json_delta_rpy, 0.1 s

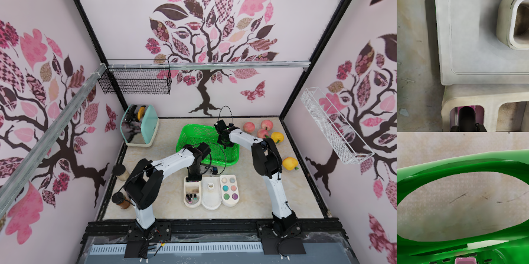R 501 -120 26, 45 -18 -88, -37 -93 0, 35. L 238 82 65, 0 -5 -100, -100 -1 0, 14. Camera -132 65 887, 64 0 -76, -1 -100 -1

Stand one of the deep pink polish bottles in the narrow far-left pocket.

{"left": {"grip": 0.00}}
